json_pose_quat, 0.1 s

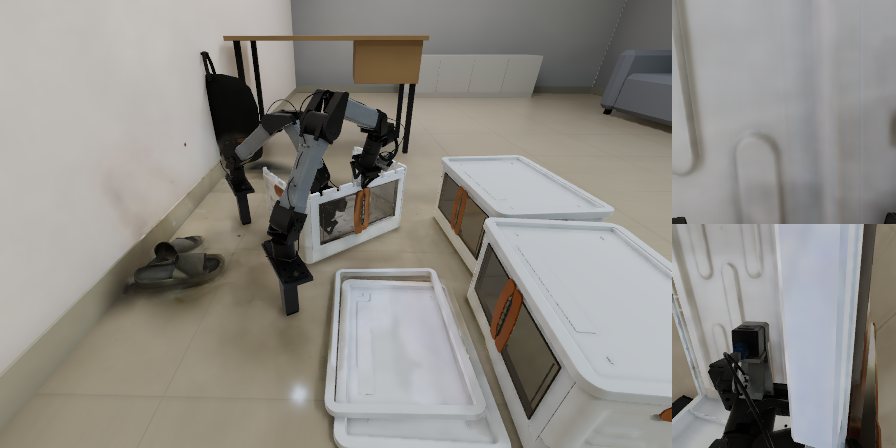R 377 -74 273, -5 35 -93, 6 -93 -36, 52. L 272 31 55, 22 24 -95, 9 -97 -23, 92. Camera -186 -976 728, 39 76 -52, 89 -46 0
{"right": {"position": [0.377, -0.074, 0.273], "rotation": [0.181, -0.983, -0.035, 0.019], "gripper": 0.052}, "left": {"position": [0.272, 0.031, 0.055], "rotation": [0.120, -0.986, -0.030, -0.114], "gripper": 0.092}}

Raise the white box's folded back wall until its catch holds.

{"right": {"position": [0.376, -0.071, 0.267], "rotation": [0.179, -0.983, -0.037, 0.020]}, "left": {"position": [0.276, 0.023, 0.041], "rotation": [0.110, -0.987, -0.028, -0.117]}}
